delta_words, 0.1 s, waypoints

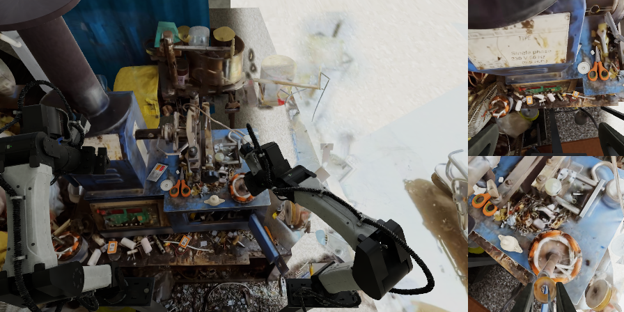R 60 773 451, -41 78 47, 79 5 61, 21. L -380 630 411, 1 88 47, 100 -1 0, 94. Camera 933, 1 82 57, 100 -2 0

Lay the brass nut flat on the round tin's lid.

R right 2 up 49 away 39 tipaway 8 ccw 12 tipleft 6 close 3 L right 0
